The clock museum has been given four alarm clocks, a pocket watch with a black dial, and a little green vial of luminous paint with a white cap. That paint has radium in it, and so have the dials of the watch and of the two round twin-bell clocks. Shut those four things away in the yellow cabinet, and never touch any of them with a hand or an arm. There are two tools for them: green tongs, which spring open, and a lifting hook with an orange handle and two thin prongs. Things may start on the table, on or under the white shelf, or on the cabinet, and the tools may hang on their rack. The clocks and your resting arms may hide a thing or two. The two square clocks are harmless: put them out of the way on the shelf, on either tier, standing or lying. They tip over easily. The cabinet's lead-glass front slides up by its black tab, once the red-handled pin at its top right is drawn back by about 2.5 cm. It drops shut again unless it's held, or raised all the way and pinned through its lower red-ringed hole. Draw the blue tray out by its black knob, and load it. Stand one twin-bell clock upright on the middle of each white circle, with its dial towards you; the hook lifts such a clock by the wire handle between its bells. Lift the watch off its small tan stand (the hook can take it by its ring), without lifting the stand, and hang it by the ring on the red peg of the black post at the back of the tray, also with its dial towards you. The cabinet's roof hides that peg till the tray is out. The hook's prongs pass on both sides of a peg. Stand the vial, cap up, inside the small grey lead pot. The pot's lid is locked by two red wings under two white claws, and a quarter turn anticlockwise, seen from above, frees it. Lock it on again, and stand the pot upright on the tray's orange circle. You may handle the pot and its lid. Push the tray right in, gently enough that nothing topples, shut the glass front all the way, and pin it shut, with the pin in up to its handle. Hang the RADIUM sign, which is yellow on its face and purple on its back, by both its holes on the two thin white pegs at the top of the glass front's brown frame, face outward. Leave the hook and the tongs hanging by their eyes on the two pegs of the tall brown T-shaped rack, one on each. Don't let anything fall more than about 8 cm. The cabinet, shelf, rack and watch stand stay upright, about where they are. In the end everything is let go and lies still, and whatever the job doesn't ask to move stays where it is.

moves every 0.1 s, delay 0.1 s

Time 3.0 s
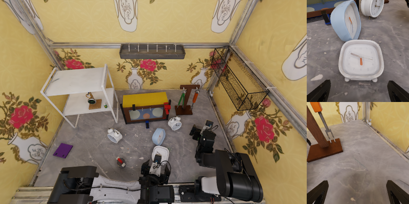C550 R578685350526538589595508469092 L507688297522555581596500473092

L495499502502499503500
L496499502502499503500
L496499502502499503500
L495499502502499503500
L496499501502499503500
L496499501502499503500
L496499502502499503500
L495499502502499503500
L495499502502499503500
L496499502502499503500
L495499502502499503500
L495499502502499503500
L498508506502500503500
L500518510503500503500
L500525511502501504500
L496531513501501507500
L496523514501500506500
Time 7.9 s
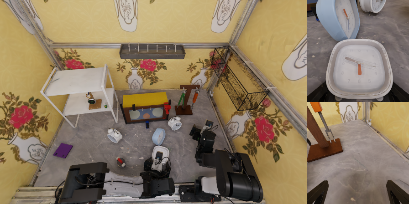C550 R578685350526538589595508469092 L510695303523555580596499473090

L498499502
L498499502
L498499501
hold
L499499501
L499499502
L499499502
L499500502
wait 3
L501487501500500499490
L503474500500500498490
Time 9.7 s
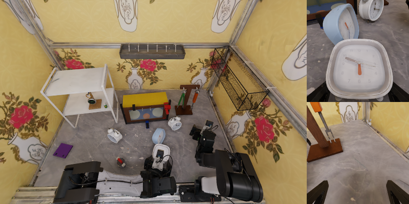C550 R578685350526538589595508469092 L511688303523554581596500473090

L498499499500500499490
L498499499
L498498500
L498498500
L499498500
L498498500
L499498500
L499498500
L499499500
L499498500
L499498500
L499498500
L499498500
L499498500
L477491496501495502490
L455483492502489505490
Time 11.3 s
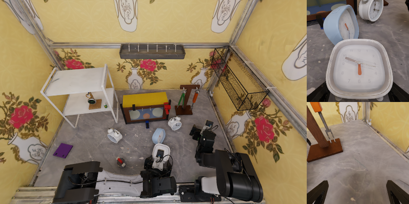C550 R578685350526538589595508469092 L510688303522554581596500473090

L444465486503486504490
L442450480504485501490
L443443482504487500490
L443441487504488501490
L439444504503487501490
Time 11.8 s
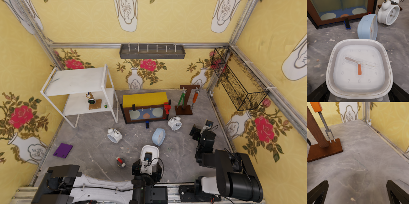C550 R578685350526538589595508469092 L494676296511554583599502485090

L435446518503486501490
L435448527503488505490
L434450533503490509490
L439452532500492509490
L444453529498494508490
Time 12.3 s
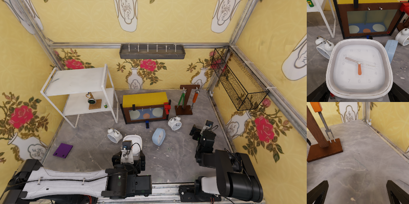C550 R578685350526538589595508469092 L473655304500553585600499501090

L447452528497494506490
L451451527497495505490
L452452527496495504490
L452454527496496504490
L455452528497497502490
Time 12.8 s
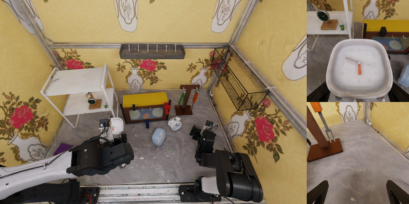C550 R578685350526538589595508469092 L452636318488554584599499515090

L458451529498498500490
L462452531498499500490
L464455533497499501490
L463457532496499502490
L462459530495499503490
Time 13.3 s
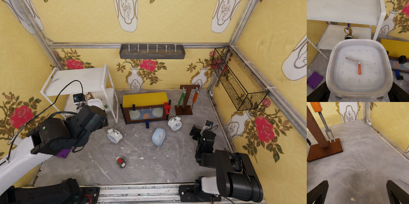C550 R578685350526538589595508469092 L431617331477555580596499528090

L461460530495500503490
L461460530495500502490
L465460534497504500490
L471460539498508499490
L472465555507512499490
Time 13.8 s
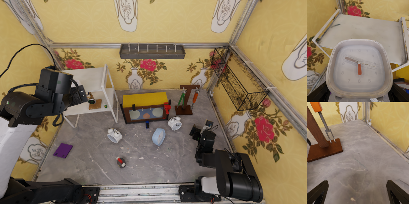C550 R578685350526538589595508469092 L411599345467556576592501539090

L472469571515515499490
L470489561514515500490
L471499550513514501490
L483509538510513502490
L492507531510511501490
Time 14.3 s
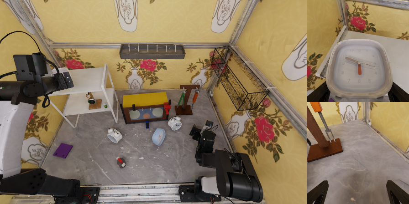C550 R578685350526538589595508469092 L392600363469554578593500537090

L502498522511510500490
L506492516512508500490
L506488510512506500490
L505486506511505500490
L504484505510504499490
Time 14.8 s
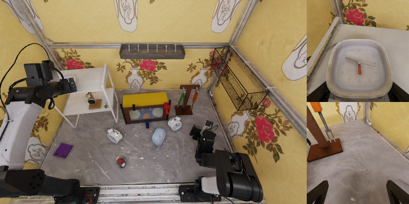C550 R578685350526538589595508469092 L390610369473555579595501531090

L504485504509504499490
L504485504508504499490
L504485503508504499490
L504491505505503499490
L503497506502502499490
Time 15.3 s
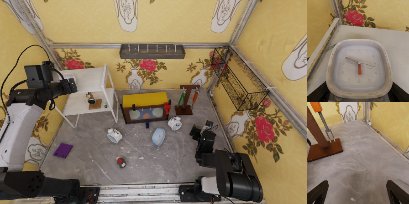C550 R578685350526538589595508469092 L390611369473554580595501531090

L503497506
L503497506502502499490
L503496506502502499490
L503496506502502499490
L503496506502502499490
L503497506502502499490
L503497506502502499490
L503496506502502499490
L503496506502502499490
L503496506502502499490
L503496506502502499490
L503496505502502499490
L503497505
L503497503
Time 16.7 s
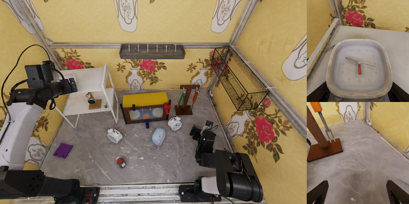C550 R578685350526538589595508469092 L390611370474554580595501531089

L503497503
L502497503
L502497503
L503497503
L503497503
L503497503
L503496503
L503497503
L502497502
L502497502
L502497502502501500514
L501496502
L501497502
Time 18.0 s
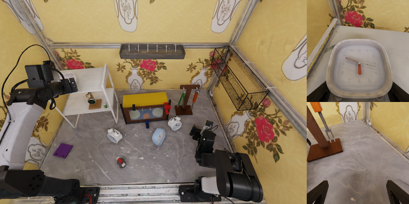C550 R578685350526538589595508469092 L390611370474553581595500530090

L501497501
L501497501
L501497501
L500497501
L501497501
L501498501
L501498501
L500498501
L500498501
L501498501
L501498501
L501498501
L501498501
L501498501
L501498501
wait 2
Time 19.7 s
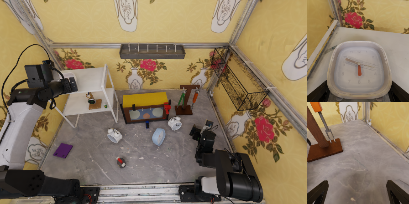C550 R578685350526538589595508469092 L390610371474552581595500530091

hold
L501507484495498500500
L501514468490496500500
L505509457492495500500
L509500451496495499500
L523493456505499498500
L534492462511501496500
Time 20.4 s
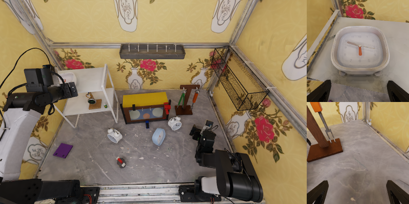C550 R578685350526538589595508469092 L393611361474556579595501531091

L548513470510506495500
L554527477509508494500
L557538482507508493496
L558539484508508492500
L559534485509508491495
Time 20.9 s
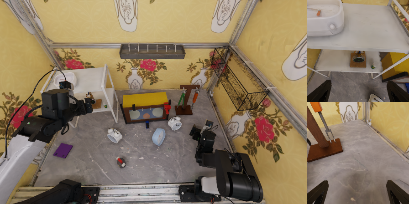C550 R578685350526538589595508469092 L417622349490551585599495514089

L558531485511508490500
L559527486512508489500
L559526486512509488500
L562530487510509489500
L564535489508509489500
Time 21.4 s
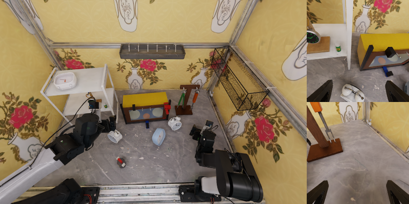C550 R578685350526538589595508469092 L445641340513546588599487492086

L566536488508510489494
L566536487508510488494
L564531484509511487494
L565526484509511486500
L561531483508511489500
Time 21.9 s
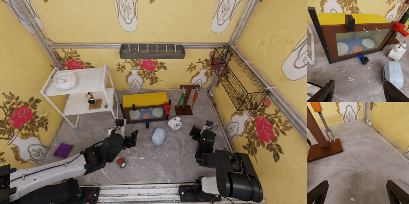C550 R578685350526538589595508469092 L473661332535541584594482470078

L559535483507511492500
L554534483505511494500
L551530484503511495500
L538518489502508495500
L528509493502506495500
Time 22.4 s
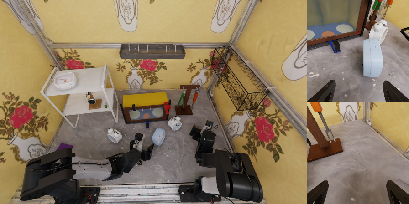C550 R578685350526538589595508469092 L494681323550539577587481454078

L517498498502503495500
L509495499502501497500
L503495501
L499495502501499499500
L498497501
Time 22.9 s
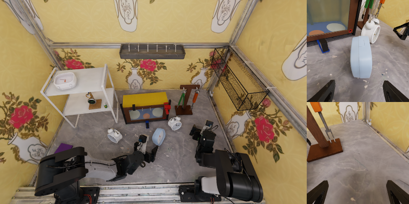C550 R578685350526538589595508469092 L499683322554536576584478450078

L499498501
L499498500
L498498501
L498498501
L498498501
L499498500
L499498500
L498498501
L498498501
L498498501
L498498501
L498498501
L507502509500500499500
L517505518500501499500
L522510525
L521513527
L515512522
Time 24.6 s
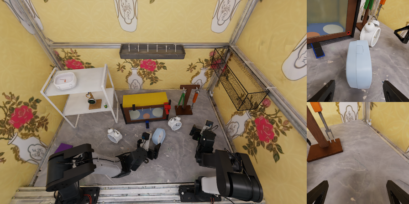C550 R578685350526538589595508469092 L504684327555535576584477450078

L512509519500500500500
L508505512
L505503506
L501503500
L500503498
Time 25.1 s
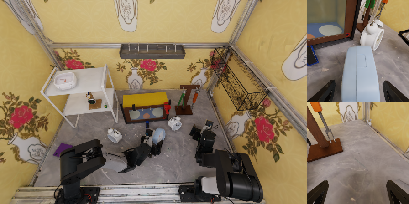C550 R578685350526538589595508469092 L507686333555535576584477450078

L499504498
L499504499
L498504500
L498504500
L498504500
L498504500
L498504500
L498504500
L498504499
L499504499
L498504499
L498504500
L498504500
L498504500499500502460
L498504500499500502460
L498504499499500502460
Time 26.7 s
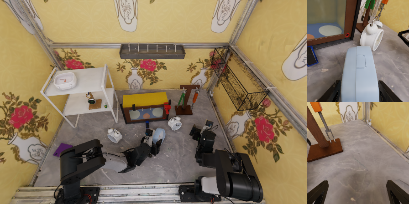C550 R578685350526538589595508469092 L507686333555535576583477450050

L499504499499500502460
L499504499499500502461
L499504499499500502461
L499504499
L498504499
L498504499
L498504499
L499504499
L498504499
L498504499
L498504500
L498504499
L498504499
L499504499
L498504499
L498504499
L498504499
L496494498498500505490
L493484497496500508490
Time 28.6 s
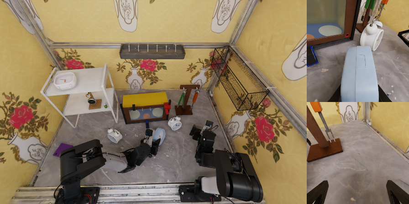C550 R578685350526538589595508469092 L507686333555535576584477450039

L475469500496497510490
L461455505496495509490
L454434511499493504490
L449426515500492502490
L448429512499493502490
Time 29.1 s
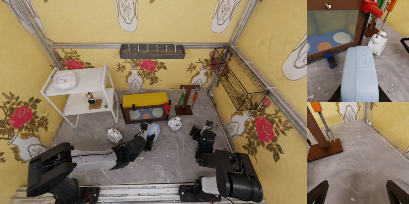C550 R578685350526538589595508469092 L497670334548541578587481455039

L449432511498493503490
L450430510499493502490
L450429509499494502490
L449429508499494502490
L448429507499494502490
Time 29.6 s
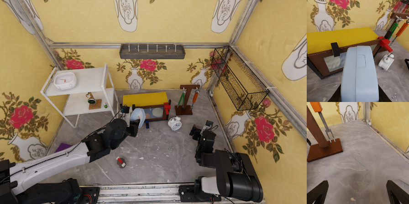C550 R578685350526538589595508469092 L477642341539540583592481466039

L448428505499494501490
L448429503499495501490
L451435505497495502490
L454442508495495503490
L455443508495495503490
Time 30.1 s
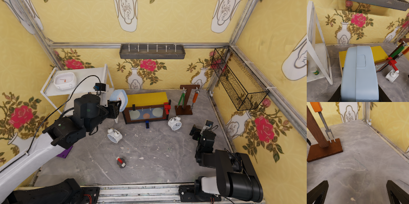C550 R578685350526538589595508469092 L456613347528540587596481478039

L455447508494496504490
L455439511499496501490
L456428516505496499490
L452446527505494499490
L447467537503492500490
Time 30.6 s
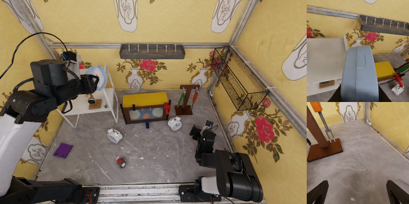C550 R578685350526538589595508469092 L436585357517538591598481490039

L451500552504492500490
L460517565507494500490
L471528563508496500490
L476524559509497500490
L485509532511498499490
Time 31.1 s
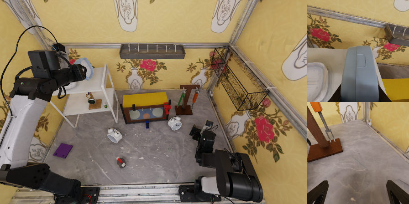C550 R578685350526538589595508469092 L415594378503541591598482505039

L492496508512500499490
L498486496512501499490
L499488492509501499490
L500490494506501500490
L499493496505501500490
